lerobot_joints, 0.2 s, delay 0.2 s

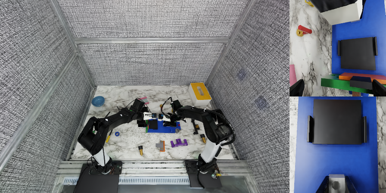R joints 21 104 58 -30 -30 -64, 295 -99 33, 1 54 -84, 100 -2 0, 22. L joints -34 96 59 -19 16 59, 313 37 98, 29 -53 -80, -93 3 -36, 93. Camera -138 52 897, 64 0 -77, 0 -100 -1
{"right_j1.pos": 21.4, "right_j2.pos": 104.2, "right_j3.pos": 57.9, "right_j4.pos": -30.1, "right_j5.pos": -30.5, "right_j6.pos": -64.2, "right_grip.pos": 24, "left_j1.pos": -34.0, "left_j2.pos": 95.5, "left_j3.pos": 58.8, "left_j4.pos": -19.1, "left_j5.pos": 15.8, "left_j6.pos": 58.6, "left_grip.pos": 100}

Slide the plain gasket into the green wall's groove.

{"right_j1.pos": 21.6, "right_j2.pos": 104.7, "right_j3.pos": 57.9, "right_j4.pos": -30.2, "right_j5.pos": -30.2, "right_j6.pos": -64.1, "right_grip.pos": 0, "left_j1.pos": -32.4, "left_j2.pos": 98.6, "left_j3.pos": 63.0, "left_j4.pos": -21.5, "left_j5.pos": 16.9, "left_j6.pos": 60.5, "left_grip.pos": 100}
